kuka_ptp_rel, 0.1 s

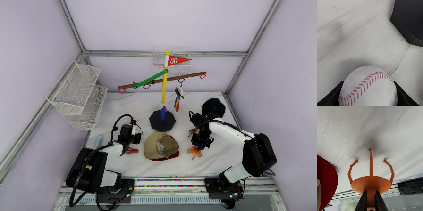R joints 27 88 61 -72 -12 51, 180 -170 89, -24 11 -96, -42 -91 0, 12. L joints -13 78 22 11 1 1, 311 224 36, 68 -19 -71, -26 -97 1, 71. Camera -130 74 885, 64 -2 -77, -1 -100 1

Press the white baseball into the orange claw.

R: PTP_REL {A1 0.00, A2 -0.01, A3 0.00, A4 -0.01, A5 -0.06, A6 -0.02}
R: GRIP(0.0)
L: PTP_REL {A1 -0.19, A2 0.06, A3 0.17, A4 -0.55, A5 -0.42, A6 -0.19}
L: GRIP(60.4)
